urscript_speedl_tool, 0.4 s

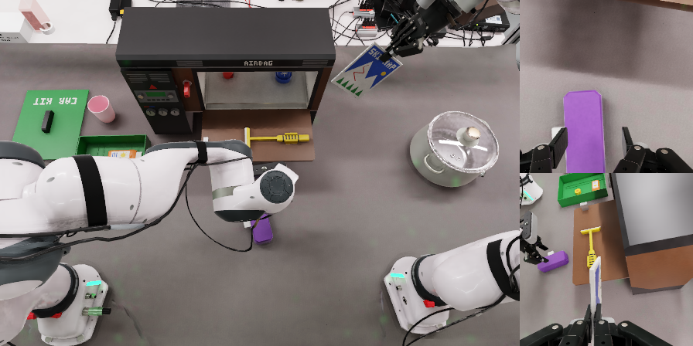R 342 606 587, -54 83 -15, 4 20 98, 6. L 47 926 282, -1 98 19, 98 -3 19, 62. Camera 1049, 3 92 39, 100 -3 0

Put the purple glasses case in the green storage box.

speedl(in_tool([-0.013, 0.005, 0.011, -0.20, -0.26, -0.33]), a=5) # right
rq_move(255) # right
speedl(in_tool([-0.019, -0.011, 0.016, 0.02, -0.11, -0.03]), a=5) # left
rq_move(76) # left
